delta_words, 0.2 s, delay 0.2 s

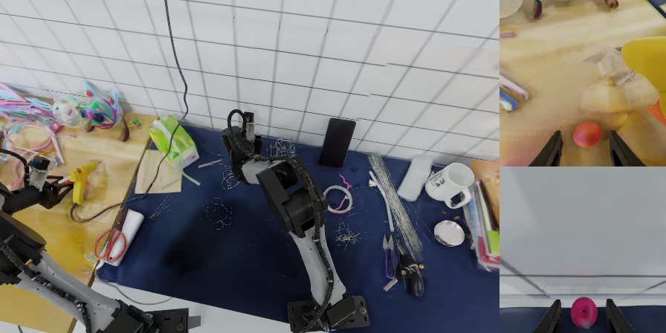R 3 806 539, 17 49 86, 98 -2 -18, 43. L -581 802 357, 36 65 67, 88 -1 -47, 46. Camera 819, 0 89 46, 100 0 0

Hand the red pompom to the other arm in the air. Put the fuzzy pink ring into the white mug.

R down 3 away 2 tipaway 0 open 1 L right 2 down 5 away 3 tipnear 1 open 1
